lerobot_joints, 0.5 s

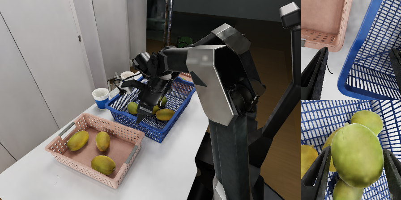R joints 39 130 -98 15 6 -33, 413 26 123, 48 51 -71, 87 -35 34, 58. L joints -26 115 -97 54 12 -44, 364 192 156, 38 5 -92, 33 -94 8, 75. Camera 117 553 561, 39 -68 -62, -87 -50 0
{"right_j1.pos": 38.9, "right_j2.pos": 130.1, "right_j3.pos": -97.8, "right_j4.pos": 14.9, "right_j5.pos": 5.7, "right_j6.pos": -33.5, "right_grip.pos": 61, "left_j1.pos": -26.0, "left_j2.pos": 115.4, "left_j3.pos": -96.7, "left_j4.pos": 54.0, "left_j5.pos": 12.0, "left_j6.pos": -44.1, "left_grip.pos": 80}

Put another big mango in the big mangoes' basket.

{"right_j1.pos": 30.9, "right_j2.pos": 110.8, "right_j3.pos": -79.6, "right_j4.pos": 16.7, "right_j5.pos": -0.2, "right_j6.pos": -28.8, "right_grip.pos": 49, "left_j1.pos": -34.8, "left_j2.pos": 128.4, "left_j3.pos": -117.7, "left_j4.pos": 66.5, "left_j5.pos": 2.8, "left_j6.pos": -59.8, "left_grip.pos": 81}
